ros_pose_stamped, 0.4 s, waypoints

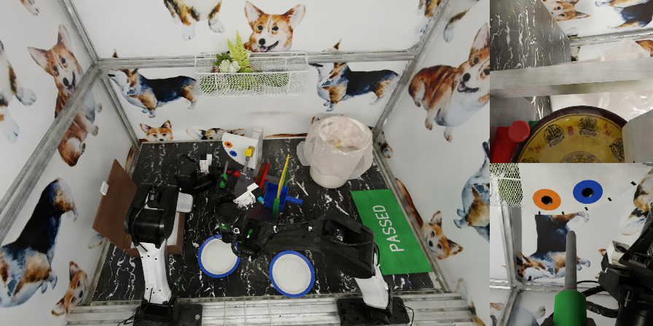R 339 134 231, 99 16 -3, -1 -13 -99, 18. L 457 110 129, 51 -85 -15, -5 -20 98, 15. Camera -128 69 894, 63 -1 -77, -3 -100 -1
right_pose: {position: {x: 0.3388, y: 0.1340, z: 0.2315}, orientation: {x: -0.575, y: 0.431, z: -0.484, w: 0.500}}
right_gripper: {position: 0.0181}
left_pose: {position: {x: 0.4568, y: 0.1101, z: 0.1288}, orientation: {x: 0.743, y: 0.149, z: 0.221, w: 0.614}}
left_gripper: {position: 0.0146}

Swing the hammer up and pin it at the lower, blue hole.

right_pose: {position: {x: 0.3386, y: 0.1339, z: 0.2309}, orientation: {x: -0.572, y: 0.434, z: -0.482, w: 0.503}}
right_gripper: {position: 0.0000}
left_pose: {position: {x: 0.4649, y: 0.1361, z: 0.1488}, orientation: {x: 0.801, y: 0.096, z: 0.260, w: 0.530}}
left_gripper: {position: 0.0000}
